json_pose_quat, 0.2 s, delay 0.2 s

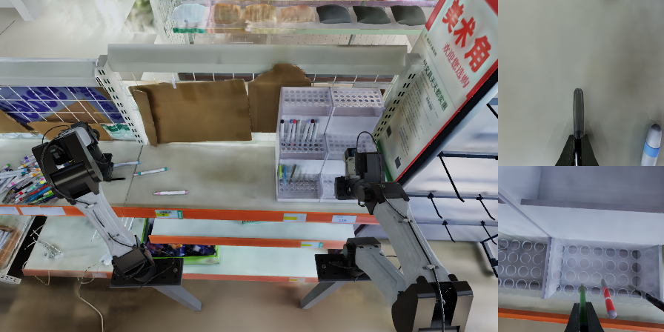R 223 -300 118, 55 4 -83, 3 -100 -2, 7. L 333 511 13, -1 9 -100, 100 6 0, 7. Camera -195 -2 888, 54 0 -84, -2 -100 -1
{"right": {"position": [0.223, -0.300, 0.118], "rotation": [0.016, -0.957, -0.010, -0.289], "gripper": 0.007}, "left": {"position": [0.333, 0.511, 0.013], "rotation": [0.033, -0.684, -0.728, -0.028], "gripper": 0.007}}

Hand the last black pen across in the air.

{"right": {"position": [0.226, -0.300, 0.099], "rotation": [0.016, -0.958, -0.010, -0.287], "gripper": 0.000}, "left": {"position": [0.331, 0.510, 0.012], "rotation": [0.033, -0.684, -0.728, -0.022], "gripper": 0.000}}
